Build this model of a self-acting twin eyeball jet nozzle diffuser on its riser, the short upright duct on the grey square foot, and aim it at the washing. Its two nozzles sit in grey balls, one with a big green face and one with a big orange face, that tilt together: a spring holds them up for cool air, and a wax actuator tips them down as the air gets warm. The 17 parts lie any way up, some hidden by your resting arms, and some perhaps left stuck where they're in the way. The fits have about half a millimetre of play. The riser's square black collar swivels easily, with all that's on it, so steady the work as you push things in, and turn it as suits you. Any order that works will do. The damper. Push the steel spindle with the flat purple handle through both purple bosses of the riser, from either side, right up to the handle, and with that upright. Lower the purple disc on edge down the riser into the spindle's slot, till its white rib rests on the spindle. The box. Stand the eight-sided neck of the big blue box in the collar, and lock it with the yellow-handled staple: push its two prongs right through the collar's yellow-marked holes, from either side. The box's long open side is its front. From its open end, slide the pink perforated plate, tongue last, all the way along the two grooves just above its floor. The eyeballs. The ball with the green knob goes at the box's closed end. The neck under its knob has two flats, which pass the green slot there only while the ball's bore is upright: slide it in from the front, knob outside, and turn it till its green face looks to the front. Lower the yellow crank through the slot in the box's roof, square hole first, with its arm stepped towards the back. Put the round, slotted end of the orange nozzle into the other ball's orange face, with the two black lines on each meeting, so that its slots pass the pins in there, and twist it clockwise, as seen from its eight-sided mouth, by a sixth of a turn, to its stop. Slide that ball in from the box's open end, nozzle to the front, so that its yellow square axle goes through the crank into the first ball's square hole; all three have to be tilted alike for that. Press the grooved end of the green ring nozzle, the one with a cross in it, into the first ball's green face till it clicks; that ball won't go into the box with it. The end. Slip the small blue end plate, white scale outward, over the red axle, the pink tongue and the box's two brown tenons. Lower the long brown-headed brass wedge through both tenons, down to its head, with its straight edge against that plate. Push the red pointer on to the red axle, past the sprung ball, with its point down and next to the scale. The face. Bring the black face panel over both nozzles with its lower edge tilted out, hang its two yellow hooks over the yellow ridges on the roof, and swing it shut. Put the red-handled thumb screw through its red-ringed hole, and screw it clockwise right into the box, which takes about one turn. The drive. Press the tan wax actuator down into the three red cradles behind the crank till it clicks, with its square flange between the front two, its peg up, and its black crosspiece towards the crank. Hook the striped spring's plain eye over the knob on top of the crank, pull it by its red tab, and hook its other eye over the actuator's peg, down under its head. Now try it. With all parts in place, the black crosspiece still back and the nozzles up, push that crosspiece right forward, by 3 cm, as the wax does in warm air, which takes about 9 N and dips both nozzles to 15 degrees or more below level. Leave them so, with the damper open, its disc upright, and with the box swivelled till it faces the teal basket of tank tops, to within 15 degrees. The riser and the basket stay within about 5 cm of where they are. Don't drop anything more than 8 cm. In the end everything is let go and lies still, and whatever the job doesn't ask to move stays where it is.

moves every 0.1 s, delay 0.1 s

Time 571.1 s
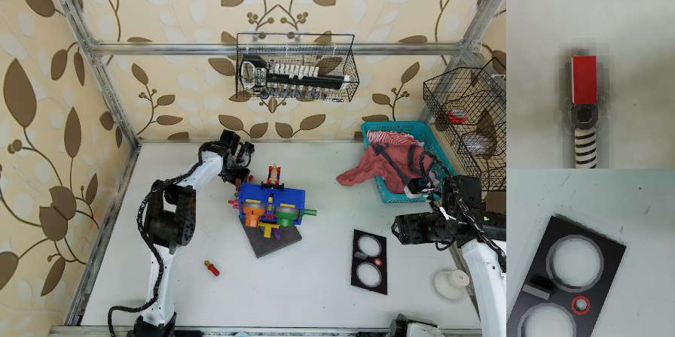C550 R596672339496589546599499510073 L487711408528591532582495443036

L510482520518498489500
L510479521519497489500
L510478522519497489500
L509478522519497489500
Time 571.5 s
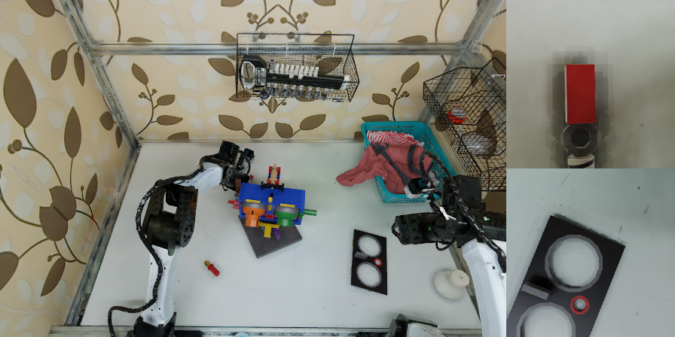C550 R596672339496589546599499510073 L489718409532586539582495443036

L510479522519497489500
L510480522519497489500
L511482523518498489500
L511486523516498490500
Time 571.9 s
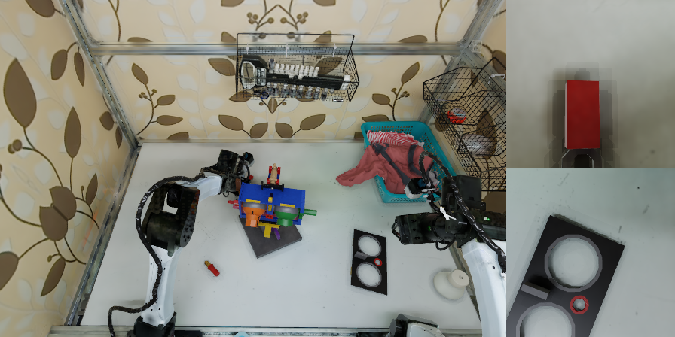C550 R596672339497589546599499510073 L490722411537580548582495444036

L512490523512498492500
L513496523509498494500
L510500519506498496500
L508497517505498496500
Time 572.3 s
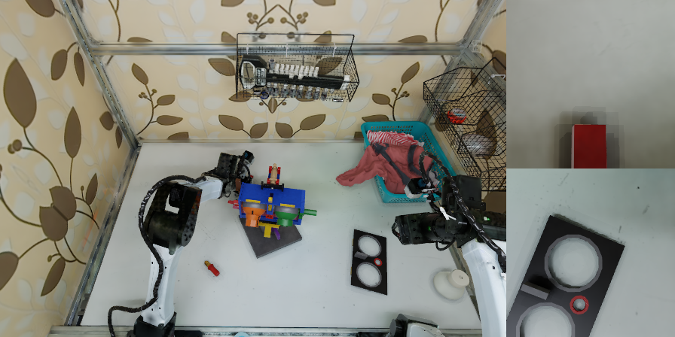C550 R596672339497589546599499510073 L492722416541573555583496444036

L506498511503499497500
L504498508502499498500
L503498506
L503498505
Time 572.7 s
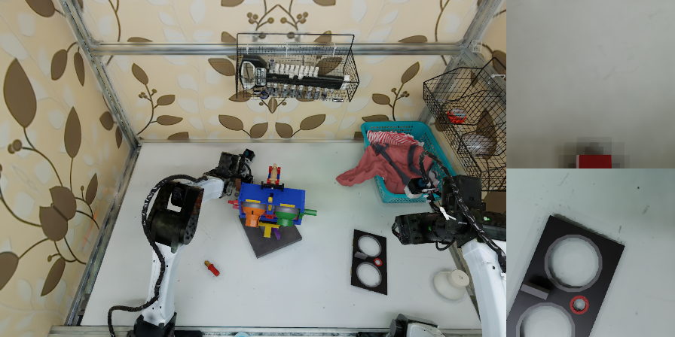C550 R596672339497589546599499510073 L493722418541571557583496444036

L503498505
L503498505
L502498504
L502498503
L501498502
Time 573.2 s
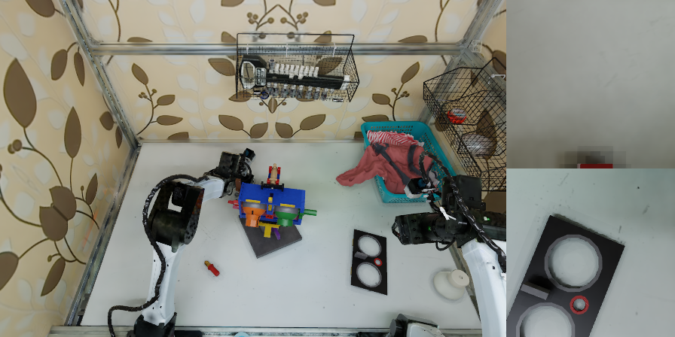C550 R596672339497589546599499510073 L494722419542570557583496445036

L501498502
hold
hold
hold
L500499500500500500463
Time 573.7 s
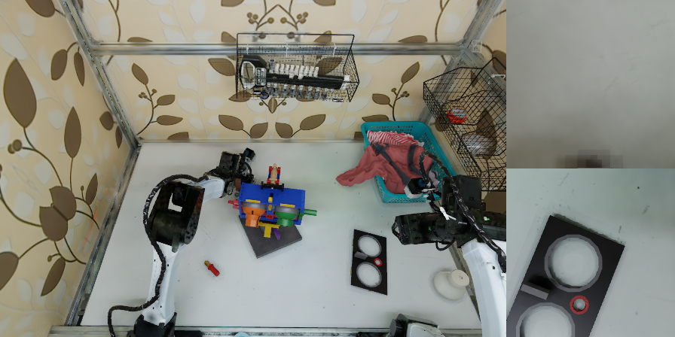C550 R596672339497589546599499510073 L494722419542570558583496445036

L500499500500500500463
L500499500500500500485
L500499500500500500486
L500499500500500500486
L500499500500500500486
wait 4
R491497502505492500500 L499491501
R482495505510484500500 L498482501
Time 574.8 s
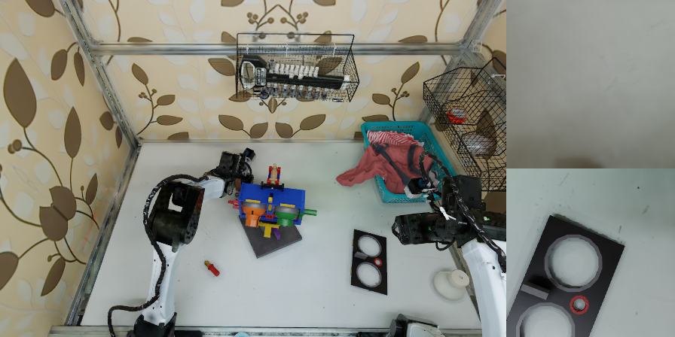C550 R596672339497589546599499510073 L494722419542570558583496445015

R474491507514476499500 L496466499
R469486510518471499500 L494451497
R467484512520470499500 L488429489
R467485512521469499500 L484408484504500499490
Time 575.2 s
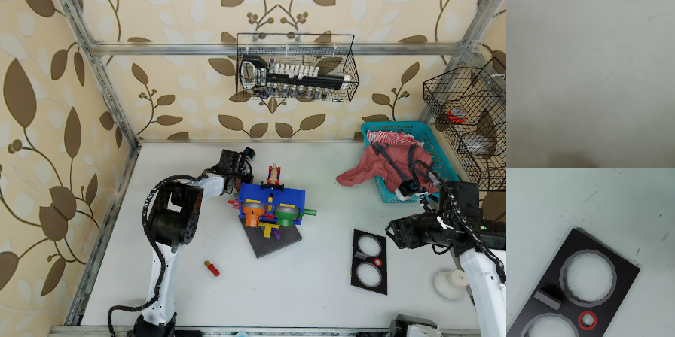C550 R590672340488584553596496528073 L493719417541573554583494445015

R466485512521469498500 L479397479505500498490
R466483512522469498500 L474401476504500499490
R465482512523469498500 L471411474
R465482512524469498500 L471420471
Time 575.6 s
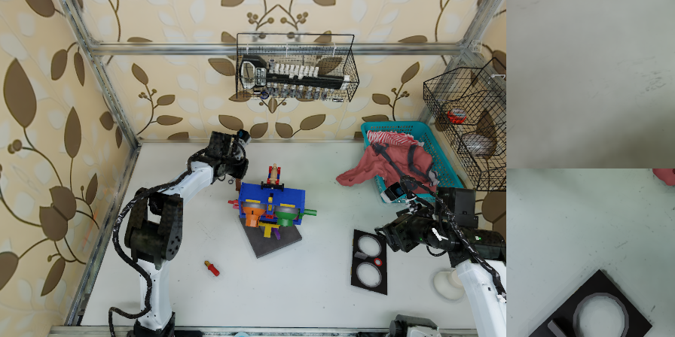C550 R582670342474574561585487551073 L489691413542570558584495445015

R465482511525470497500 L472424467
R466481511526470497500 L472423465
R466479510526471497500 L472422462
R466478510527471497500 L472422460
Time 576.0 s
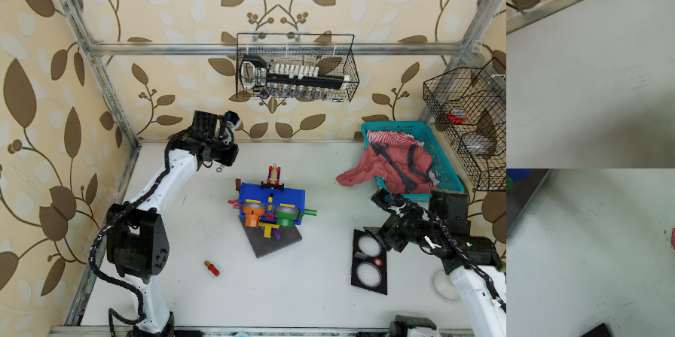C550 R573668346457562566566472570073 L482664406542569559584495446015

R466478508528471496500 L482437444502496505490
R466479507528471496500 L493453430504492508490
R467479507529472497500 L504474418509486508490
R467478507529472497500 L511486419514481506490
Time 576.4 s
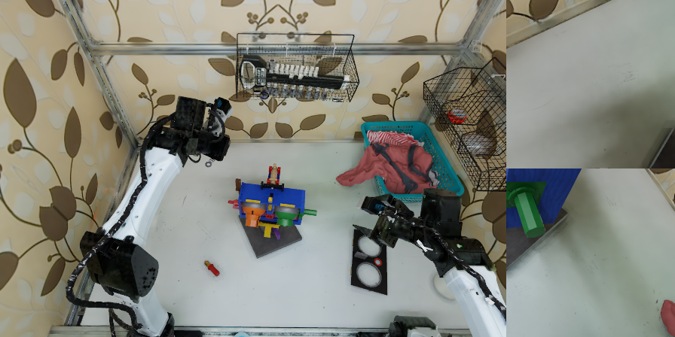C550 R564665348443549565546453575073 L482647387537569563585502448015

R467480507529473497500 L508494427520475500490
R467480506529473497500 L505490440526471494490
R467480505530474497500 L510484454530468485490
R468480504530474497500 L516477464533466478490
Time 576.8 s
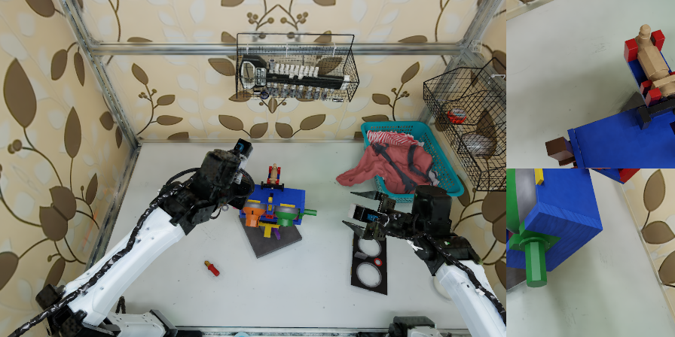C550 R557664351431538561529437572073 L491650361529562573589510456015

R469480504531475497500 L523475505527471479490
R469480503531475498500 L526476540519475483490
R470481502531476498500 L525480564513480487490
R470481501532476498500 L530482564510487490490
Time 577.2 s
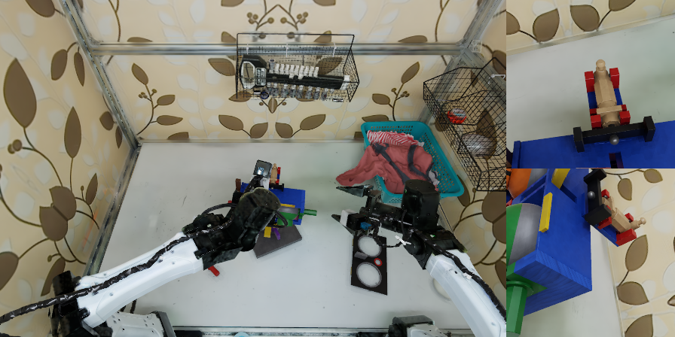C550 R548661353419527552512420559073 L505650359520543588596507474015

R472481500530478499500 L518488546509492492490
R474483499529479499500 L507494531508495493490
R480484497523484500500 L498497518506496495490
R485485497519487500500 L496499512505497496490
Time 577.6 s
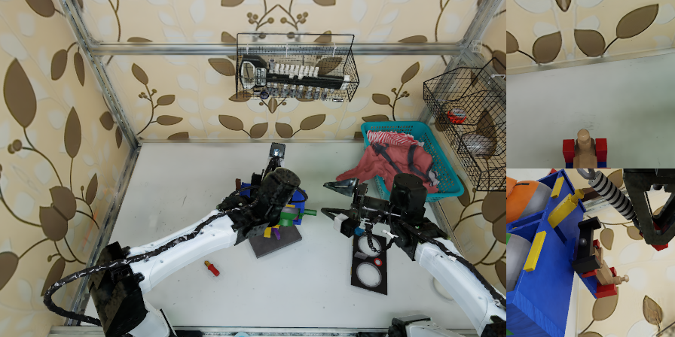C550 R540659355410516540500407537073 L513651374516537591598501482015

R491485496513491501500 L495502508504498499490
R493488496509494501500 L494503506503498500490
R495489496506495501500 L494502505
R496490496505496501500 L493501504
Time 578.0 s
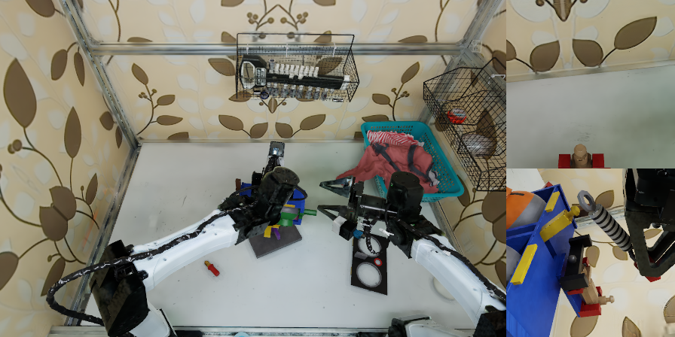C550 R539658355408513537498405530073 L513651375517535592598500482015

R496492496504496501500 L493501504
R496492497503497500500 L492502504
R497493497503497500500 L493501503
R498494499 L495499502
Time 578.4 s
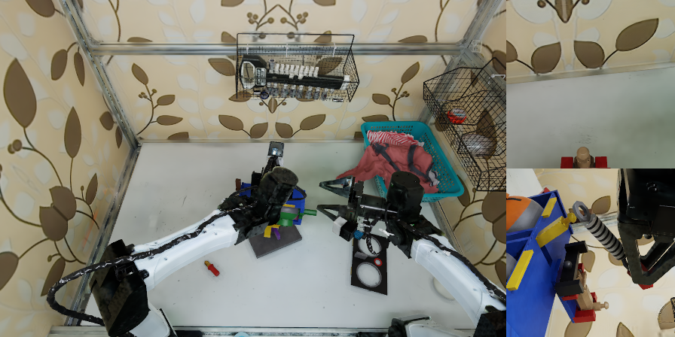C550 R538657354407512535498404527073 L513652376516535592598500483015

R499496500 L497497500
L497496500
L497497500
L497498499
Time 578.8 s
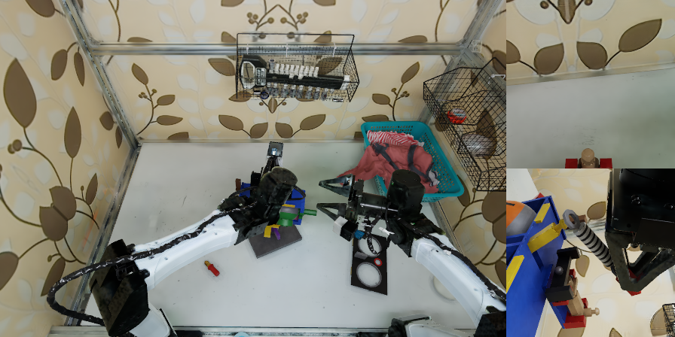C550 R538655354407511534498403525073 L512652376516534593599501483015

L498498499
L498498499
L499497499
L499497499
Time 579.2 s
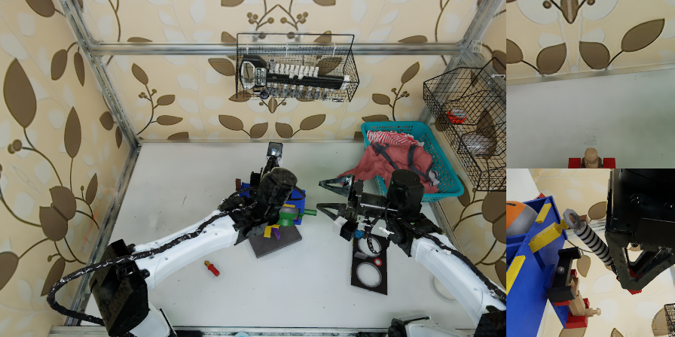C550 R538655354407511534498403525073 L512652376515534593599501484015

L499497499
L499497499
L500497499
hold
hold
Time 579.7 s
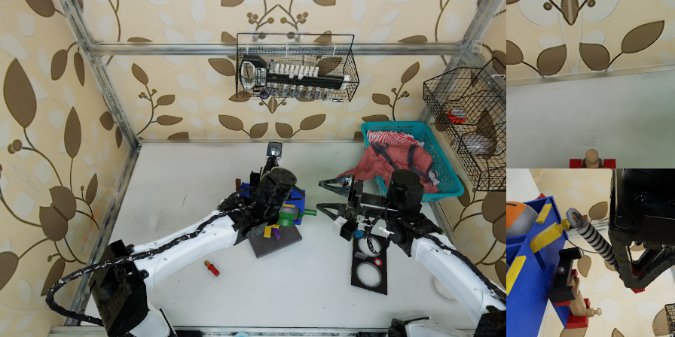C550 R538655354407511534498403526073 L511652376515534593599501484015

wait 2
L500501500498502496490
L499502501498504492490
L499504501497506488490
L501505501496508486490
L506502500497507488490
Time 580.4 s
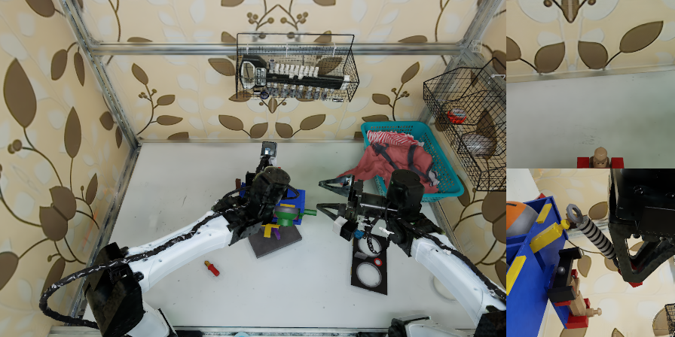C550 R538655354407511534498403526073 L509652376518535592598496483015

L509500499498506491490
L510500499499505494490
L508501499499504496490
L506501499500503497490
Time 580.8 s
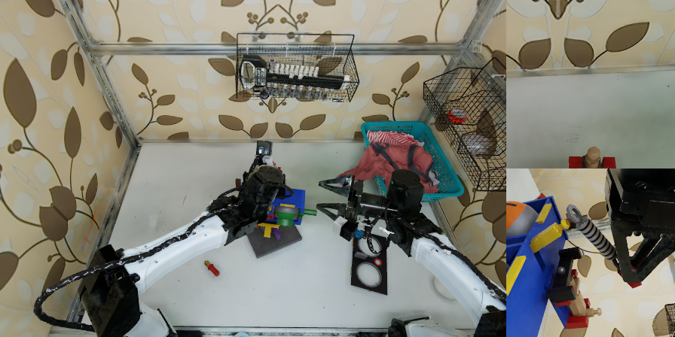C550 R538655354407511534498403526073 L510652376523535591597489480015

L505501499500502497490
L504501500
L503499500
hold
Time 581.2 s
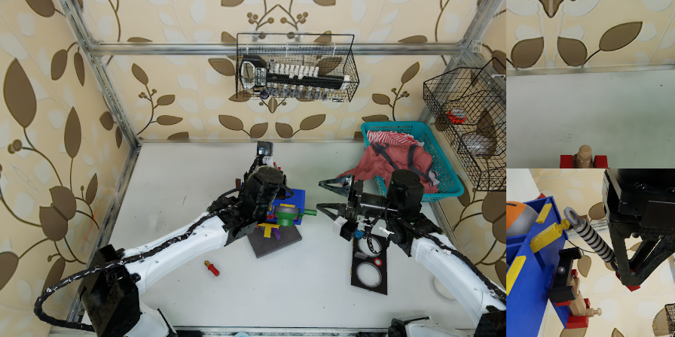C550 R538655354407511534498403526073 L511653376525534590597487478015

hold
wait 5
L500503500500499503490
L500504500501498506490
L500505500502497506490
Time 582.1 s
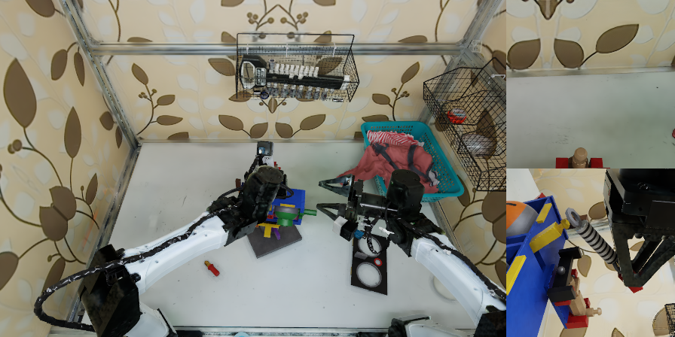C550 R538655354407511534498403526073 L511652376526534591597486478015

L499506502502497507490
L500507502501498506490
L501509503500498505490
L502511503500499505490
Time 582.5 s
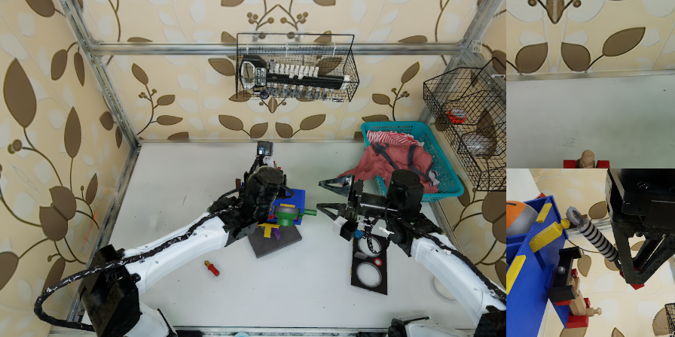C550 R538655354407511534498403526073 L510652376523533591597488479015

L503512504500499505490
L503514505500499504490
L503515505500499504490
L502514504500499504490
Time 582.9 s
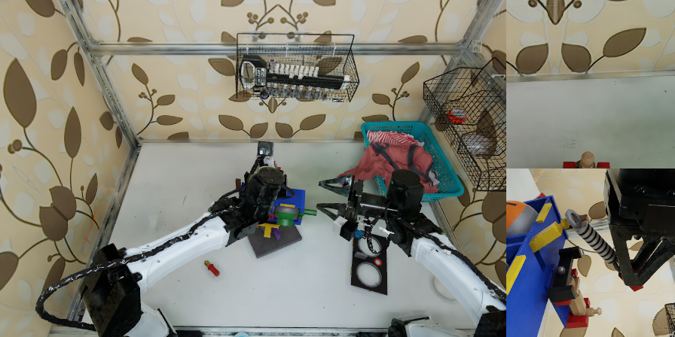C550 R538655354407511534498403526073 L510653377523533592597489479015

L502511503500499504490
L502509503500499504490
L502508503500499504490
L501509503499499504490
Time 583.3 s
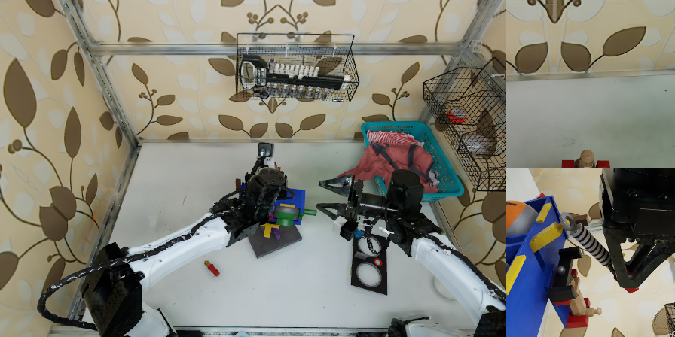C550 R538655354407511534498403526073 L511654377523532592597489479015

L501508502499499504490
L500504501
hold
hold
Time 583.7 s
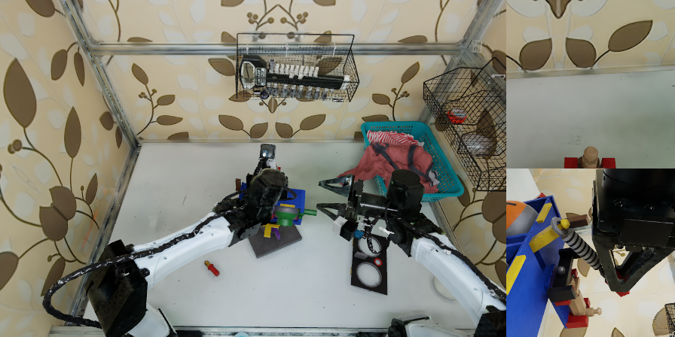C550 R538655354407511534498403526073 L511656378521534592598492480015

hold
L502500506497501501490
L504501512493501502490
L506502517492501502490
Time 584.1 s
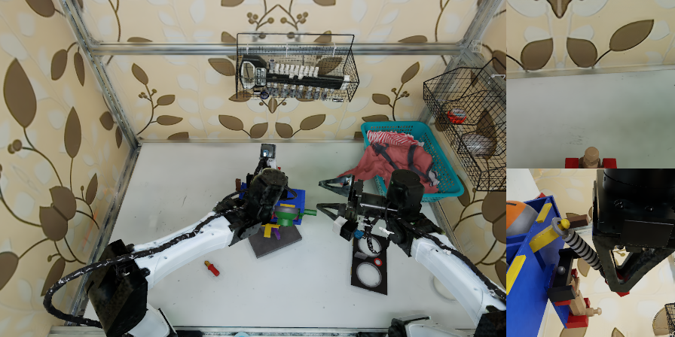C550 R538655354407511534498403526073 L511656378521535592598493481015

L505503519491502502490
L504505518490502500490
L504506517490502500490
L504508517489502499490
